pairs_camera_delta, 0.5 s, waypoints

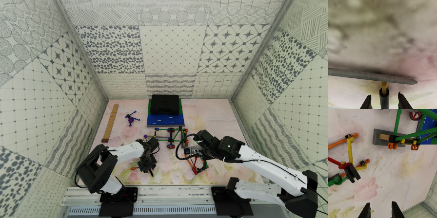R 205 211 715, -7 20 98, -13 -97 19, 25. L -86 379 805, 15 79 59, 87 -39 30, 32. Camera 877, -1 -64 -77

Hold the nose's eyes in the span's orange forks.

R: position x=+0 y=+0 z=+0 grip=-1 | L: position x=+1 y=+1 z=+1 rotation rx=-0.6 ry=-1.0 rz=-0.2 grip=+1
